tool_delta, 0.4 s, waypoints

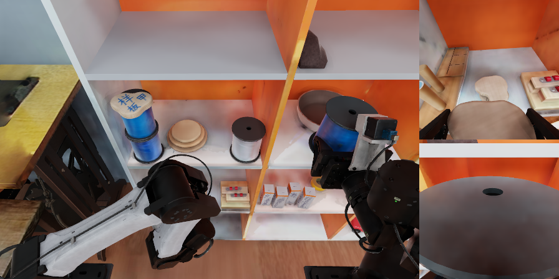R 247 366 307, 1 13 99, 100 1 -1, 75. L -69 732 358, 3 38 93, 100 4 -6, 88. Camera 862, -1 76 65, 100 1 0

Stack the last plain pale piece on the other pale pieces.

R500500500500500500459 L478507576497501498459
